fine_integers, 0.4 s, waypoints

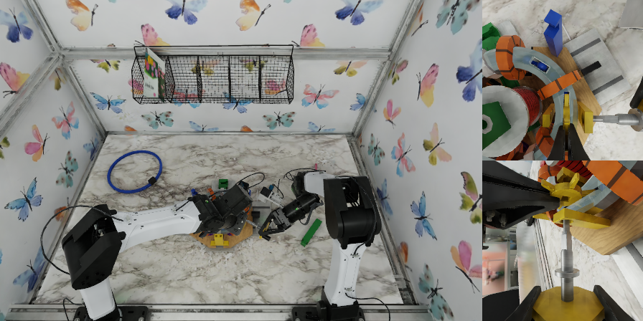R 239 -134 82, -37 80 -47, 47 -28 -84, 56. L 275 -41 99, 44 -25 -86, -49 -87 0, 5. Camera -122 -60 883, 63 0 -78, 0 -100 0
23903,-13443,8205,-19253,-7488,708,5557,27499,-4110,9851,28156,-7441,7622,478

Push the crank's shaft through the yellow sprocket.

24236,-12796,8181,-19253,-7464,751,1493,27508,-4121,9863,28145,-7437,7634,0
